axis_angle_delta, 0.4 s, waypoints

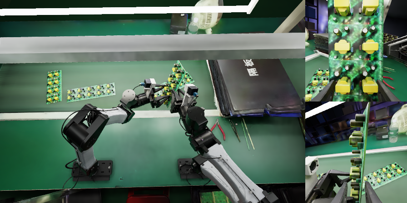R 307 -151 252, 95 26 -17, 20 -94 -29, 29. L 340 -110 193, 29 -95 8, -94 -27 21, 66. Camera 0 -38 859, 40 -1 -92, -2 -100 0

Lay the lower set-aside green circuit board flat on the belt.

right position: -3.7 -1.1 0.3; rotation: -0.26 0.95 -0.15 0.7; gripper: 3.0
left position: 3.9 2.6 0.5; rotation: 0.95 0.20 0.25 6.9; gripper: 2.5
